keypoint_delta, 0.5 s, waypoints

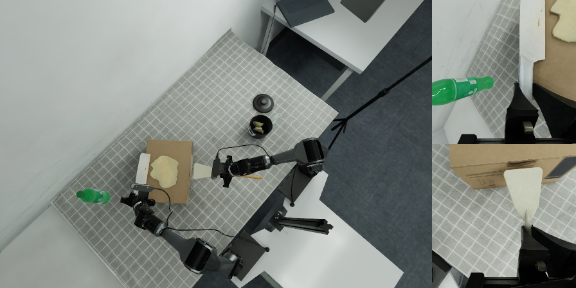R 24 1159 189, -41 91 5, 13 1 99, 12. L -365 1140 83, -43 80 42, 86 50 -8, 27. Camera 1273, 0 96 28, 100 0 0

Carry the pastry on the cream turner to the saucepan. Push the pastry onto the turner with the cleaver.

R487507497502499513499499489 L500500500476487502524514498
